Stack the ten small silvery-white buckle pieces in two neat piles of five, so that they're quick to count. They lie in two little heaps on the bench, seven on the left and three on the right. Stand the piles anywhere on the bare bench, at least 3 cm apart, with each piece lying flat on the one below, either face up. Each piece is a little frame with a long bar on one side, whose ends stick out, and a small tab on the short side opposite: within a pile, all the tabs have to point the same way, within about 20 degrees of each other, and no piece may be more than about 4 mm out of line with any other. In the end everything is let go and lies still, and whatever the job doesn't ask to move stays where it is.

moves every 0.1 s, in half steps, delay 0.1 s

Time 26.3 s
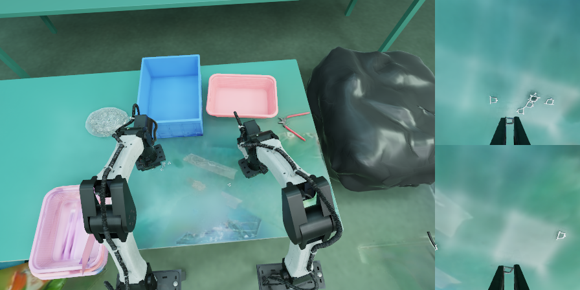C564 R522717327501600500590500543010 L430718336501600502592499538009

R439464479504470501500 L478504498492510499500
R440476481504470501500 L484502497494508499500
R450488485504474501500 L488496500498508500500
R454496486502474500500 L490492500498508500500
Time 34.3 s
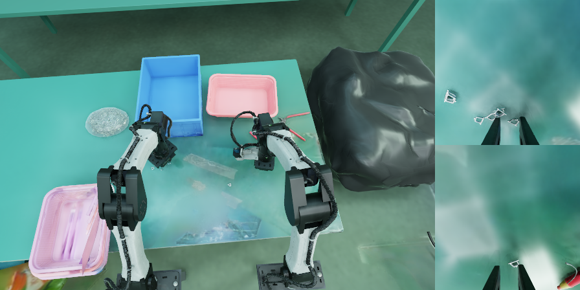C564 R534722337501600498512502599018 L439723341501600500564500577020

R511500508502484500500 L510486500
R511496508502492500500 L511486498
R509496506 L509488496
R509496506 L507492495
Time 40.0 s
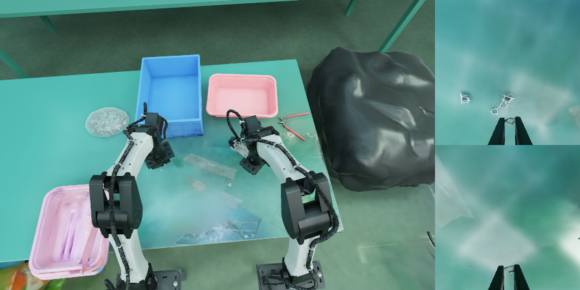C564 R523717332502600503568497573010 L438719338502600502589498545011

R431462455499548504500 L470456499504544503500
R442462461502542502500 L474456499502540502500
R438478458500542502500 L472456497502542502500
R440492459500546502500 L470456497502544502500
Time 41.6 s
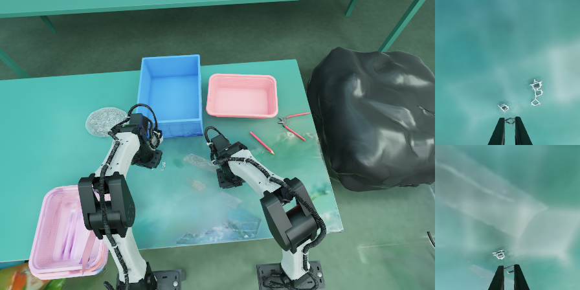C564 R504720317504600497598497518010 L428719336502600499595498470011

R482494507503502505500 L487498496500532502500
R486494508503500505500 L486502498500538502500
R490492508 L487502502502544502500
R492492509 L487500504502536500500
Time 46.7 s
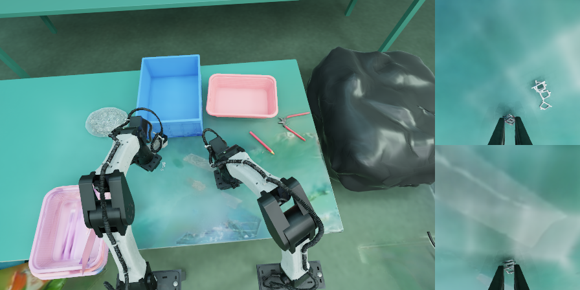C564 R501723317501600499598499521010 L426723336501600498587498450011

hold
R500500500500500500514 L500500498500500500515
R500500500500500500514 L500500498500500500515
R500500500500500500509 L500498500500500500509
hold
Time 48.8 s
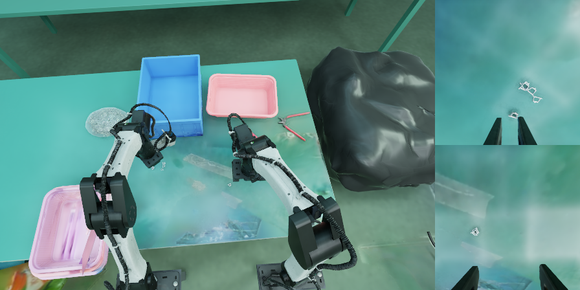C564 R517705319499600503600501501059 L430717340500600504563503423017

R581430488502516502500 L529498497490546500500
R582430486502514502500 L527502499490546500500
R582432484502512502500 L527504497490544500500
R584434485502512502500 L525510494490546500500
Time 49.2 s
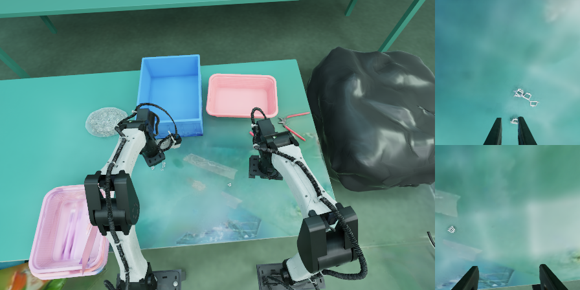C564 R533699319499600501599501489059 L433718341500600502547502412017

R582434482502512502500 L523512494492548501500
R576438483502512502500 L521514496494546501500
R574438483502512500500 L517512497494548501500
R566440482502512500500 L515510497496548501500
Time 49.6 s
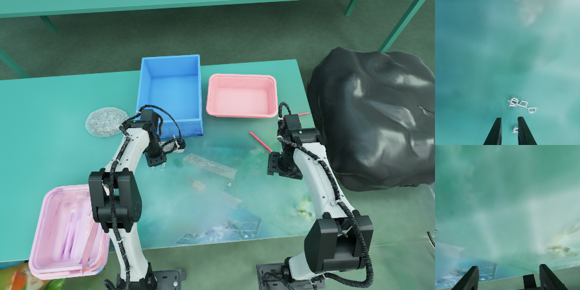C564 R546695318500600499598500480059 L435720341500600500530500405017

R560442480502510500500 L513510498496546501500
R540450483504506501500 L511506498498536502500
R531454483504506501500 L511506498498526500500
R527456485502508500500 L513504498498518500500
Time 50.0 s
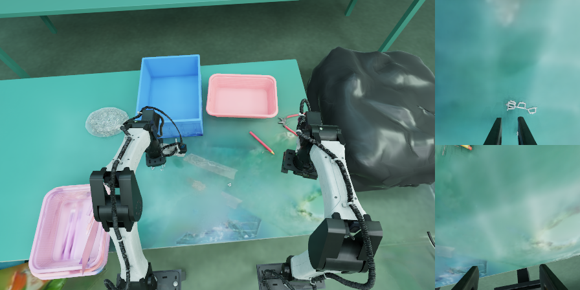C564 R554692317499600498597500475059 L434721341500600499516499401017

R529454487504510499500 L513504498498512500500
R526456489504510499500 L513504498498510500500
R523462486502508498500 L511504498498510500500
R519464487 L511504498498508500500
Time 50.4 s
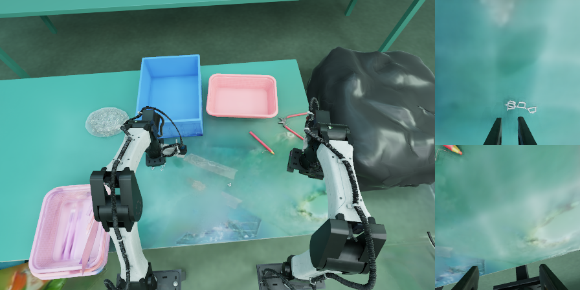C564 R558690317499600499596500471059 L435721341500600499513499401017

R519464487502508498500 L506504499498506500500
R518466489500510498500 L502504498
R518464489500514498500
R516468489500514498500
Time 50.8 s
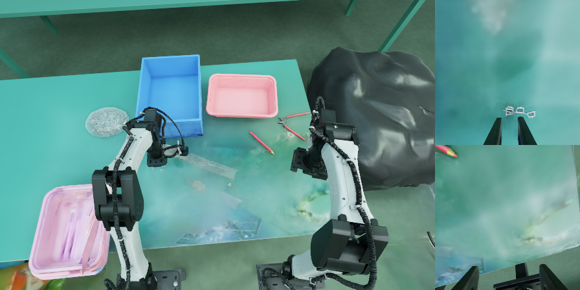C564 R560688317499600499595500468059 L436721340500600498510498400017

R510474488498512500500
R506480487498510500500
R504480491498508500500
R506482491500508500500
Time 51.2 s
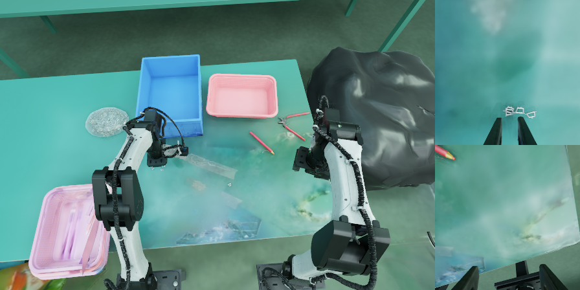C564 R561686316499600499594500466059 L436721340500600498510498400017

R506482491500508500500
R503486492
R501488494
R499492496
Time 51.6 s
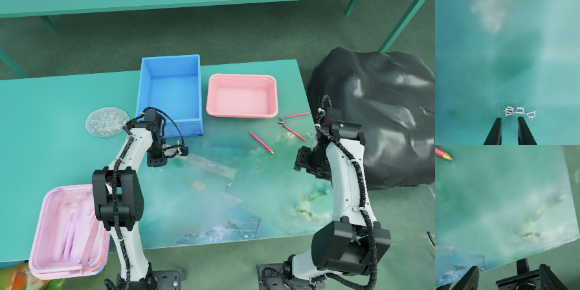C564 R562685316499600498593500464059 L436721340500600498510498400017

R500494498
R500496500
R500496500
R500496500
R500496500
R500496500
R500496500
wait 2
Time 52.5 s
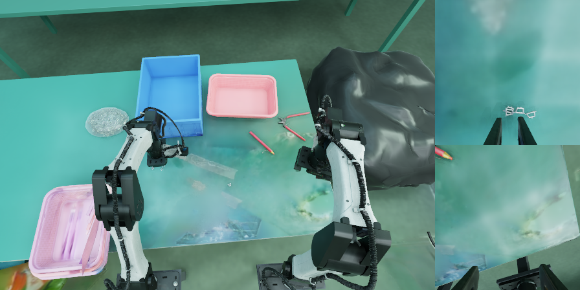C564 R562684315499600498593500463059 L436721340500600498510498400017

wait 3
L502502500
L504504499
L504508499500502500500
L506510499
L506512499
L506514499
L506516499
L506518499
L506516499
L506516499
L506518499
L506518499
L506516499
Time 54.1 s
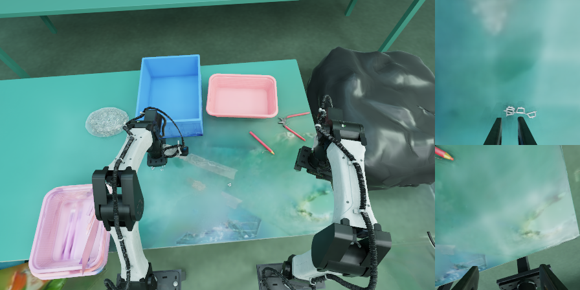C564 R562684315499600499593500463059 L436722341500600499509499400017

L504514499
L500508500
hold
hold
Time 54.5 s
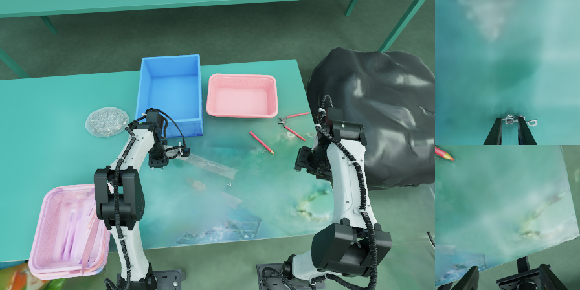C564 R562684315499600499593500463059 L437723341500600498509498400017

hold
hold
hold
L498500498498502500491
L498500498498502500491
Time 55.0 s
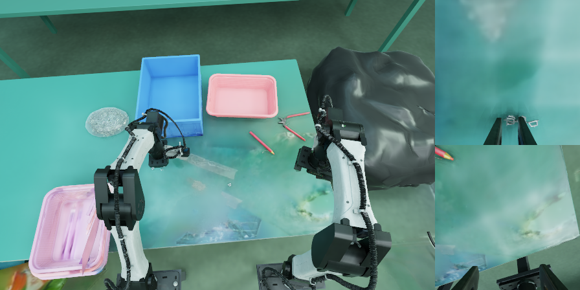C564 R562684315499600499593500463059 L437723341500600499509499400014

hold
hold
hold
hold
L501478504504502499500
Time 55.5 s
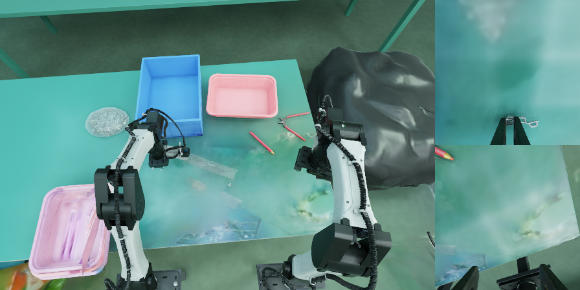C564 R562684315499600499593500463059 L437724341500600499508499400008

L503456509510500500500
L502442511514500499500
L502428513518500499500
L501428514518500499500
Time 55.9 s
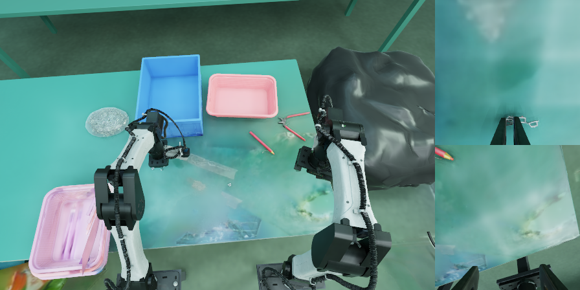C564 R562684315499600499593500463059 L437723341500600499508499400008

L502432513516500499500
L501446508514500499500
L501452506511500498500
L501454506511500498500
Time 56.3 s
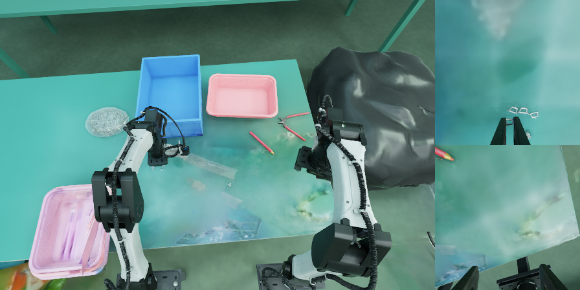C564 R562684315499600499593500463059 L437720342500600502508502400008

L503454507511500498500
L503456507511500498500
L501470504506500499500
L502486500
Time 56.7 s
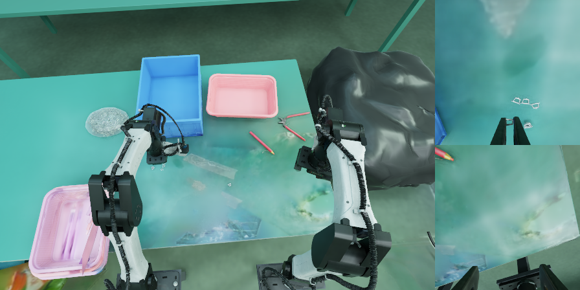C564 R562684315499600499593500463059 L437715343500600506508506401008

hold
hold
L499502504
L499502504
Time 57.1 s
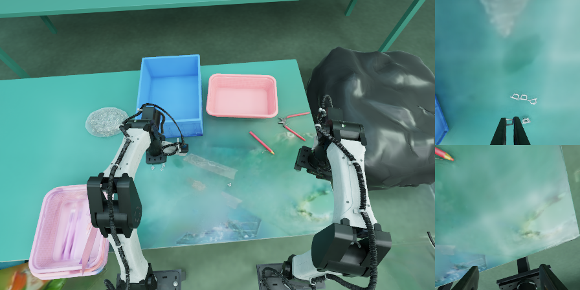C564 R562684315499600499593500463059 L437714342500600506508506401008

L499504504
L500506502
L500506500
L500508500
L500508500
L500508500
L500506500
L500506500
L500506500
L500506500
L498506500
L498506500
L500506500
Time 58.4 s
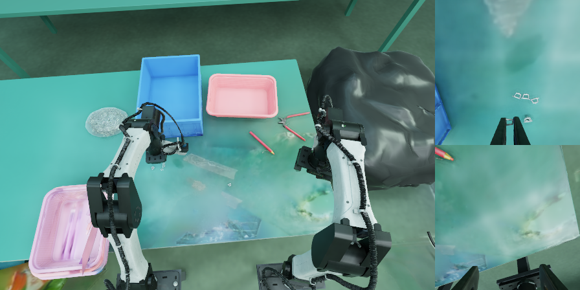C564 R562684315499600499593500463059 L437714343500600507508507401008

hold
hold
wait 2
L498496500500484498500
L496492497498468498500
